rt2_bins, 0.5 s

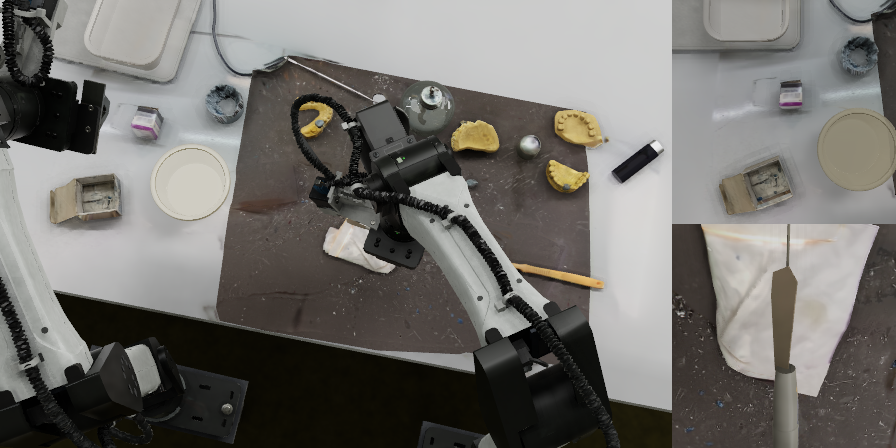R 250 -37 82, -2 -3 -100, 99 -15 -2, 7. L 261 339 310, 47 -1 -88, -2 -100 0, 94. Camera 4 -10 1101, 23 5 -97, 22 -98 0

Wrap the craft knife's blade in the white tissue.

0 128 128 129 128 128 128 249 128 128 128 128 128 128 0
